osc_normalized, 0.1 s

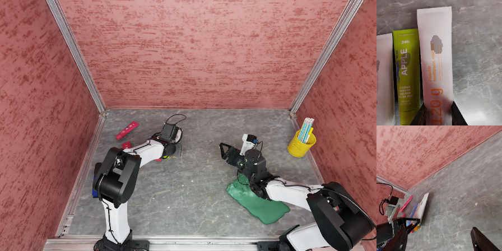R 373 -114 154, 86 41 -30, 13 -74 -66, 76. L 428 129 50, 49 -17 -86, -14 -98 12, 26. Camera -113 64 898, 64 0 -77, 0 -100 1

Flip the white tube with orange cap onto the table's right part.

[0.022, 0.041, -0.008, 0.067, 0.027, 0.031, -0.59, -0.008, -0.016, 0.040, -0.112, 0.011, 0.010, 1.00]
